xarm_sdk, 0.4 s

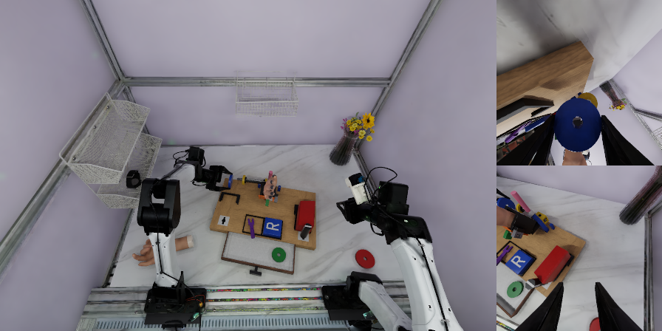R 254 -283 218, 68 23 -70, 31 -95 0, 41. L 444 139 88, 20 -77 -61, 85 -17 50, 62. Camera -119 71 883, 63 -2 -77, -2 -100 1
right.set_servo_cartesian([253.8, -283.2, 217.9, -179.7, -45.4, 18.0])
right.set_gripper_position(368)
left.set_servo_cartesian([444.5, 138.9, 87.7, 140.6, 38.2, 51.5])
left.set_gripper_position(551)

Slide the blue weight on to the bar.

right.set_servo_cartesian([253.8, -283.2, 218.0, -179.7, -45.4, 18.0])
right.set_gripper_position(375)
left.set_servo_cartesian([449.2, 133.3, 105.8, 136.4, 40.3, 48.1])
left.set_gripper_position(491)
